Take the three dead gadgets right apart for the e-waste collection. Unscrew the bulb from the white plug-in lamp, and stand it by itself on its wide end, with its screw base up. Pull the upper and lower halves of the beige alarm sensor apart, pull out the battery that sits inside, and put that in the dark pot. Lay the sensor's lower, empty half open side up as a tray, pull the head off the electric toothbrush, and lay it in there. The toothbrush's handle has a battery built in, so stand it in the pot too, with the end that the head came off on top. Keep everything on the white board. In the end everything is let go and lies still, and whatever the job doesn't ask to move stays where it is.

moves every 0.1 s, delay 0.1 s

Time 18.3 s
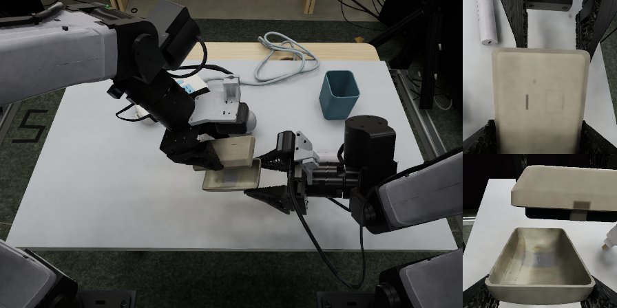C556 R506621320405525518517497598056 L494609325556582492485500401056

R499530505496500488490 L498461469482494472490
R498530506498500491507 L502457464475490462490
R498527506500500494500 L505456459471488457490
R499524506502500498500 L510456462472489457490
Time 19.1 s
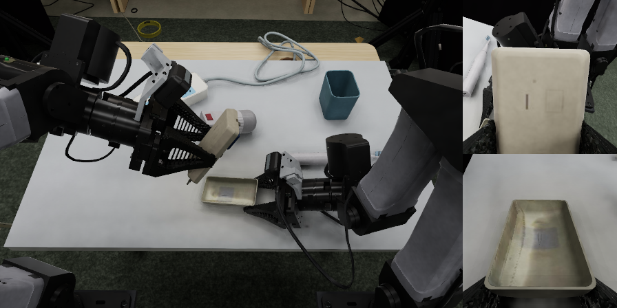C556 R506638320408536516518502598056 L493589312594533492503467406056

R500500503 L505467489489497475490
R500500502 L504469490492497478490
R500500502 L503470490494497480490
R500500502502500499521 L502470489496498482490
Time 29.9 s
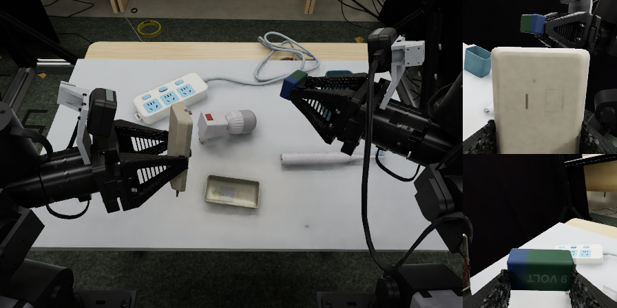C556 R524577334424514563564525573043 L481589311591519538542468415056

R554550558492514441490 L463585505495498563490
R553545552490502439490 L464582499494513564490
R552543546487493439490 L465577493493524563490
R550537540484483442490 L465567490492533557490
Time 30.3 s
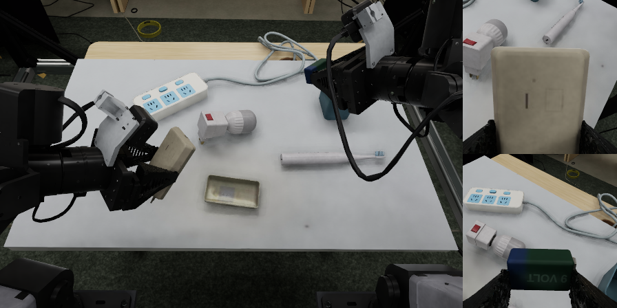C556 R538591355451560564575491566043 L472610316565568535553493416056

R550536537481477445490 L466557489491539552490
R546537533476469450490 L471546487491540543490
R543539528472464454490 L475536486490539535490
R535537522471462462490 L480530485491529524490
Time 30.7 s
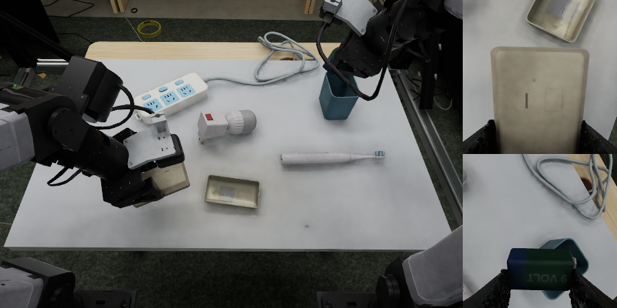C556 R549598370474586543549473583043 L466624318538592513526503404056

R528536514470462468490 L483528484492520516490
R521530503473469476490 L487527482493512510490
R514524496476475482490 L491528482494508506490
R508517486482484489490 L494532482493506504490
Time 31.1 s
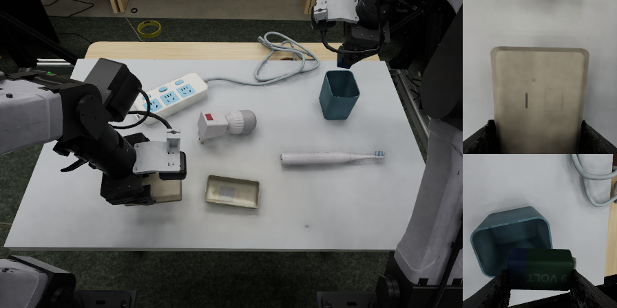C556 R557607382494598518509483598043 L462630318524597506509504400056

R505512485487492494490 L496533482494504502490
R503510485490497497490 L497525485495504502490
R502509491493500499490 L497517486495503501490
R501509495495501500490 L498512487495503501490
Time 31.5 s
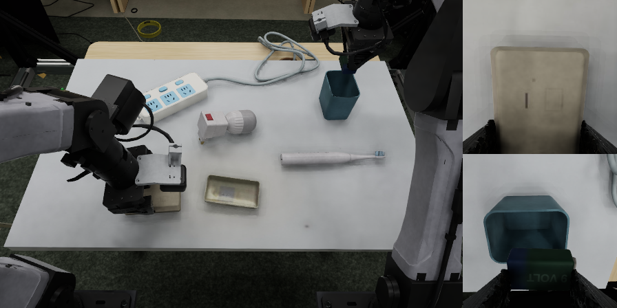C556 R559608380500600508496492600043 L462636317523597504507503400056

R500511496495502500490 L498511485494503501490
R500510497496502500490 L497510483494503501490
R500507498497502500490 L497510483493502501490
R500502499 L497509484494502501490
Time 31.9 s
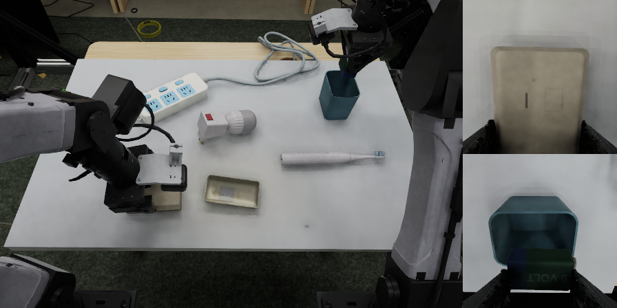C556 R559610379500600504496496600043 L462637317523597504506503400056

L498506488495501501490
L500503491497501500490
L500501494
L500501495
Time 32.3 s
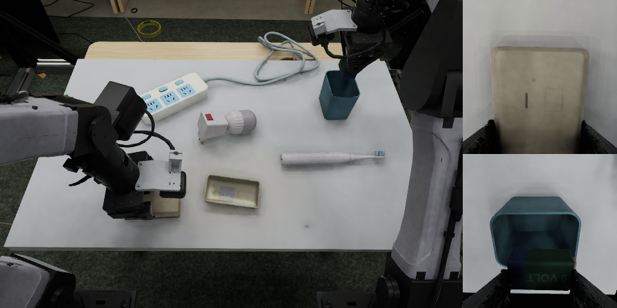C556 R559610379500600503497497600043 L461639315522598502504501400056

L500500495
L500500496
L500500496
L500500496
L500500496
L500500496
L500500496
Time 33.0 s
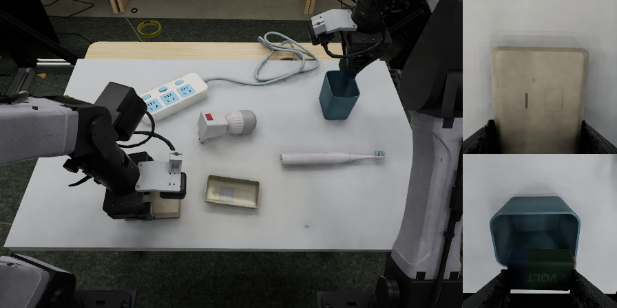C556 R559610379500600503498497600043 L461639315522598501504500400056

L500500498
L499500498
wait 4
R499508499499499500490 L499500499499500500521
R499515498497498500490 L500500499499500500521
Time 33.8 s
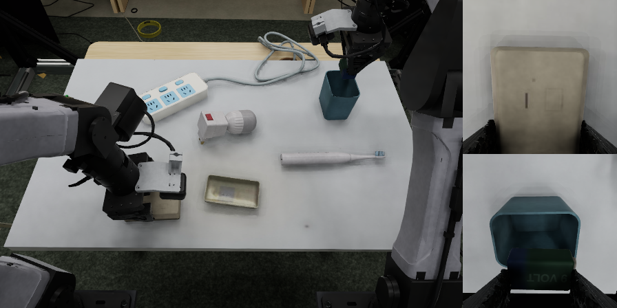C556 R559610379500600503498497600043 L461639314522598500504499400057

R499522498497498500490 L500500499500500500518
R498529498497498500490 L501499505
R498532500 L501499508503500500500
R498530504 L501499507503500500500
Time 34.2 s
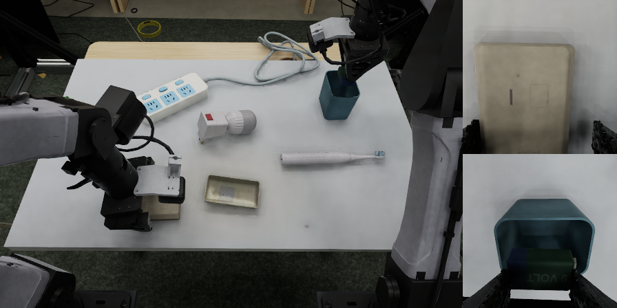C556 R559616377500600498498502600043 L461639312522598497504496400076

R499521506 L501499507503500500500
R499519507503498500490 L501499507503500500500
R499517506503498500490 L501499507503500500500
R499518504 L501499507503500500500
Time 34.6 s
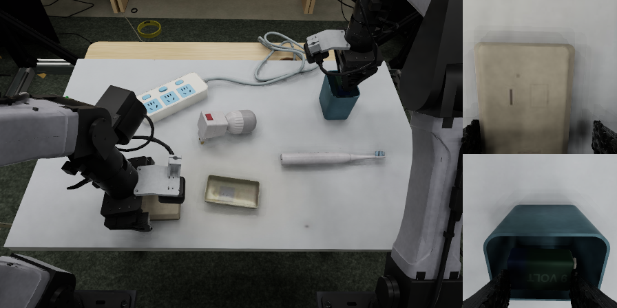C556 R559620377500600499498501600043 L461639312522598497504496400076

R499515503 L501499507
R499513504 L501499506
R499513504 L500499505
R499515503 L500499503
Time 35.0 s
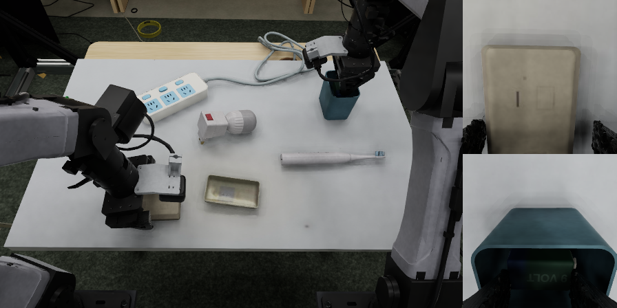C556 R559624378500600499498501600043 L461639313522597499504498400076

R499516502 L500499502
R498514502 L500499502
R498511502
R498508502
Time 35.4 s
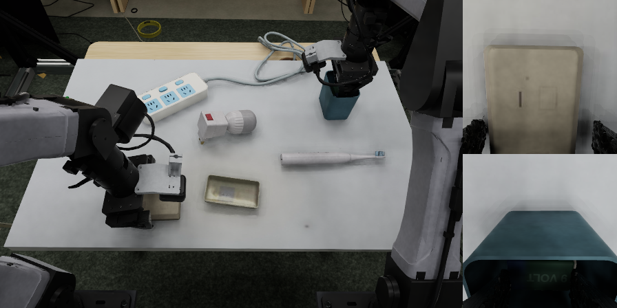C556 R559626378500600500498500600043 L461639314522598499504498400076

R499508501
R499508500
R499508500
R499506500
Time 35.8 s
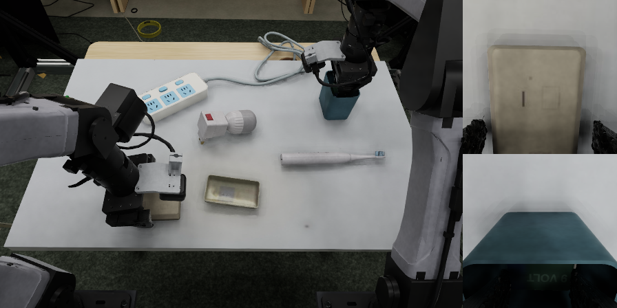C556 R559627378500600500497500600043 L461639314522598500504499400076

R499503501501499501514
R499501501501499501505
hold
hold
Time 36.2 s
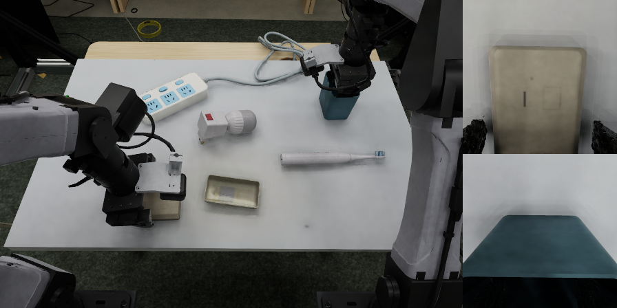C556 R559628378500600500496500600050 L461639314522598500504499400076

hold
hold
hold
hold
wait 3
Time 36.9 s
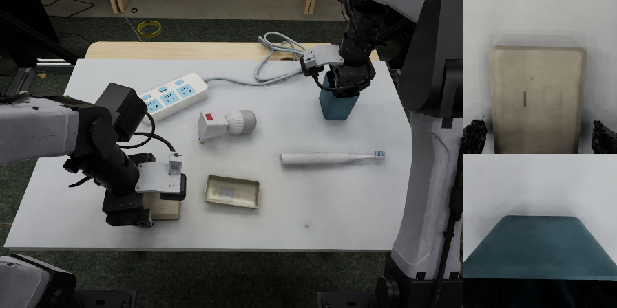C556 R559628378500600500496500600048 L461639314522598500504499400076

hold
hold
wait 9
R501483500501500500492 L500482500
R501466500501500500492 L501464500
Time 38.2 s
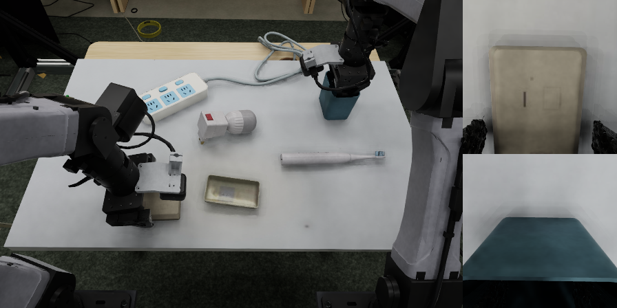C556 R558628378500600500496500600044 L461638314522598500504499400076

R500447500502500500500 L510451503502482496500
R500433501504500500500 L518447502503464493500
R498447475501500507500 L524453499502447489500
R498465447498500514500 L527458503501437487500
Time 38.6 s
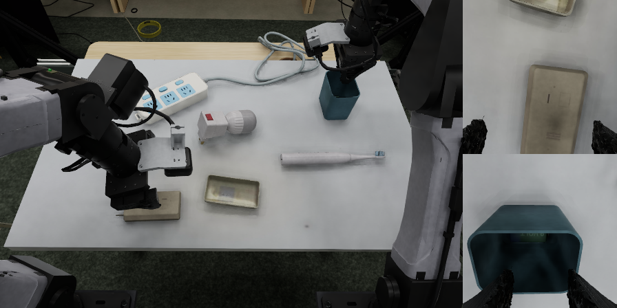C556 R558616380499600505495495600041 L467625318526596510519505402076

R496491424495500521500 L526461509502431486500
R497508424496500526500 L526460517504426485500
R494522441500499527508 L526458522506423485500
R492530458504499527508 L526455526509420484500
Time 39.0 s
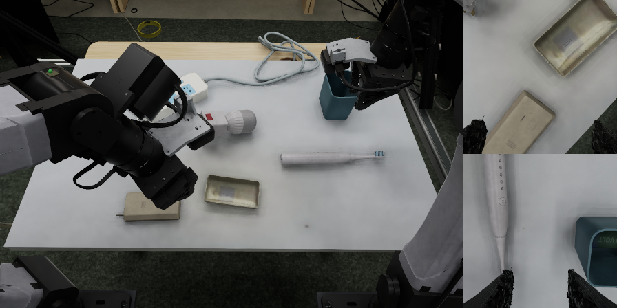C556 R558613353480598496498504600042 L478613317526593525569500427076

R491525477506498522500 L525454528510418483500
R492518488508498518500 L521457527510416484500
R493506503509498511500 L514459525510418485500
R495499507508498507500 L508459522511420486500
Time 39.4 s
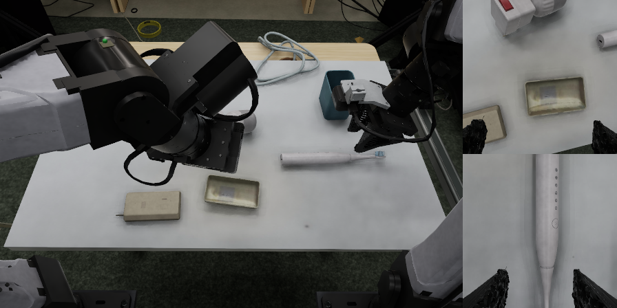C556 R557622340460592494498506600048 L492600322515589544598491485076

R497495509507499504500 L495464516510433489460
R499496507505499503500 L483471509509446493460
R500496505504500502500 L474483504507464498480
R500497504503500501500 L476492502505478502500
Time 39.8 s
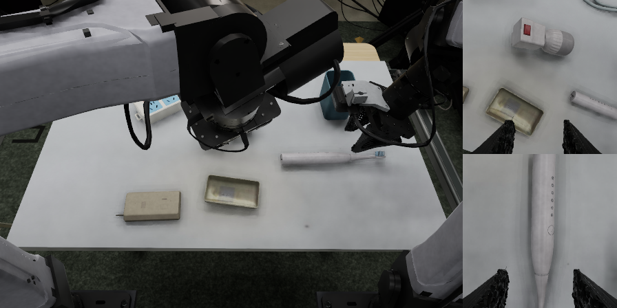C556 R556622341457590497496502600048 L498589327498585552588477541036

R500498504 L481498502504488504500
R500498502 L486498502503493504500
L489498503504495504500
L490497504504497504500
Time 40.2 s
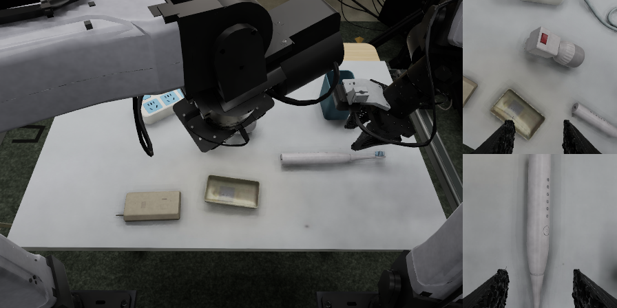C556 R555622342456590499496499600048 L495589327491585553582476552036

L493498503503498504500
L495499502502499503500
L497500501
hold
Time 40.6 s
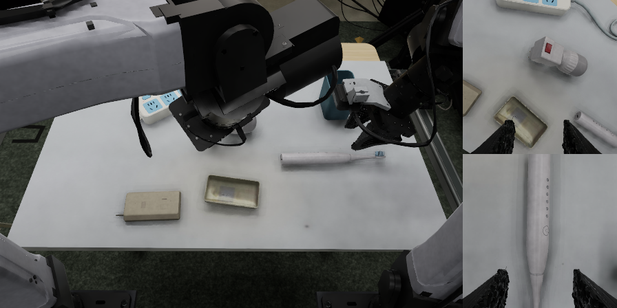C556 R555622342456590499496499600048 L493588328488583555581477553036

hold
hold
hold
R495512499
R490523499
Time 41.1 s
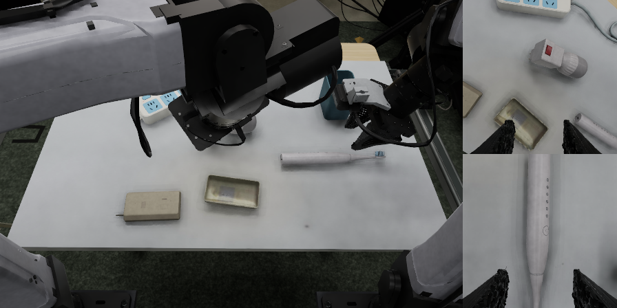C556 R556622342457590499496499600048 L493588328487582555581477553036

R490522498
R488523500
R487522503
R488521501
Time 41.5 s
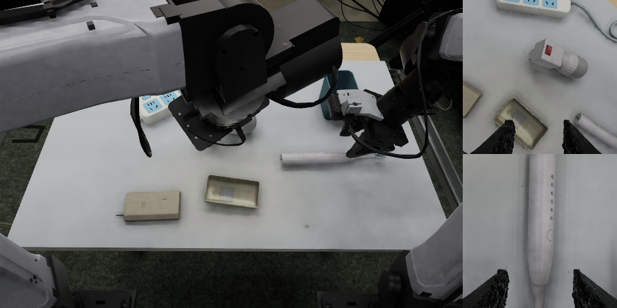C556 R554627341457590500496498600048 L493588328487582555581477553036

R488520501
R489519502
R489520501497501501500
R490518499497501501500
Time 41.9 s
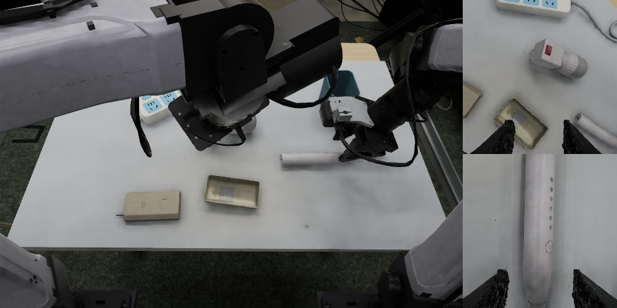C556 R552631342457590502496496600048 L493588328487582555581477553036

R491519499496501501500
R491520497495501501500
R490520497495501501500
R490521496495501501500
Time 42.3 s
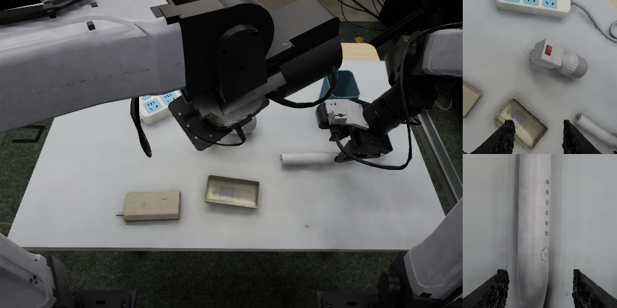C556 R551633343457590503496495600048 L493588328487582555581477553036

R491519496495501501500
R492516496495501501500
R493514496495501501500
R493513496495500501500
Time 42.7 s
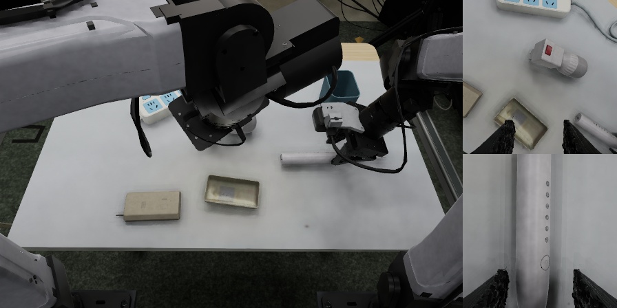C556 R550635343457590504497494600048 L493588328487582555581477553036

R494513495495500501500
R494513495494500501500
R495510495495500501500
R497505497
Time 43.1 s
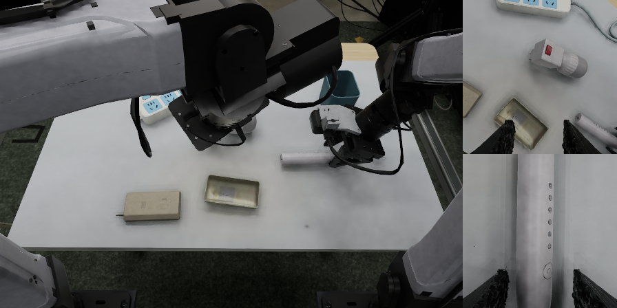C556 R549637342457590501496498600048 L493588328487582555581477553036

R499501499
hold
hold
R500501499500500500460
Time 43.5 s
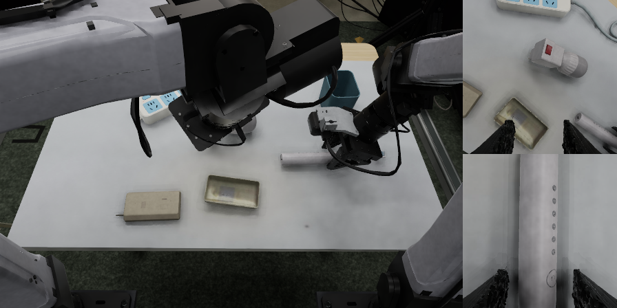C556 R548638342456590499497499600048 L493588328487583555581477553036

R500501499500500500460
R500500500500500500472
R500500499500500500476
R500500499500500500476
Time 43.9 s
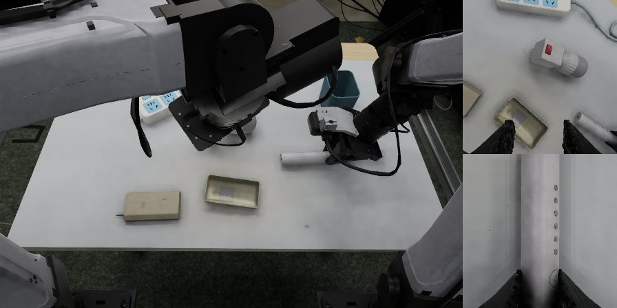C556 R548638342456590500497499600025 L493588328487583555581477553036

R500500499500500500476
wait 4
R496485499
R493469499
R475452501490508504490
R460435505481517507490
R444429510472527512490
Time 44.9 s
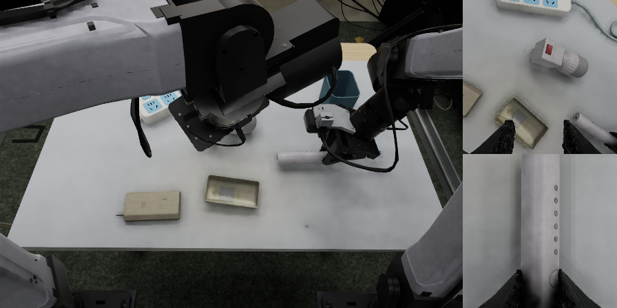C556 R544633341455589496499505600025 L493588328487583555581477553036

R435434504462534516490
R430447496452539518490
R428454494447541519490
R426459497447541519490
